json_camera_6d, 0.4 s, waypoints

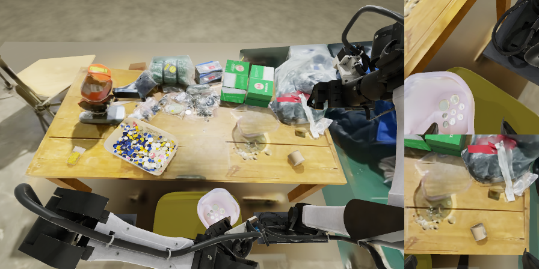R 340 -86 544, -1 6 100, 100 1 1, 92. L 93 276 593, 43 -7 90, 55 81 -21, 52. Camera 714, 2 -53 -85
{"right": {"position": [0.340, -0.086, 0.544], "rotation": [0.014, -0.998, 0.058, 1.000, 0.015, 0.013], "gripper": 0.092}, "left": {"position": [0.093, 0.276, 0.593], "rotation": [0.711, -0.587, -0.387, 0.554, 0.807, -0.206], "gripper": 0.052}}

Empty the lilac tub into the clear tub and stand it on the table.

{"right": {"position": [0.340, -0.086, 0.544], "rotation": [0.014, -0.998, 0.058, 1.000, 0.015, 0.013], "gripper": 0.092}, "left": {"position": [0.102, 0.291, 0.660], "rotation": [0.720, -0.572, -0.392, 0.544, 0.817, -0.192], "gripper": 0.052}}
